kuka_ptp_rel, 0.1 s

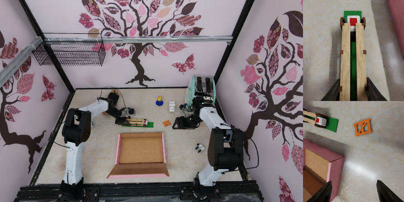R joints -2 94 67 -56 -31 -13, 316 -232 104, 13 51 -85, 24 -85 -47, 72. L joints -15 131 97 -48 40 76, 414 76 28, -5 -64 -77, -100 8 0, 39. Camera -143 -54 879, 65 -2 -76, -3 -100 0

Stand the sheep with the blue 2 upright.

R: PTP_REL {A1 -0.89, A2 0.13, A3 0.58, A4 -1.84, A5 1.19, A6 2.28}
R: GRIP(72.1)
L: GRIP(20.0)
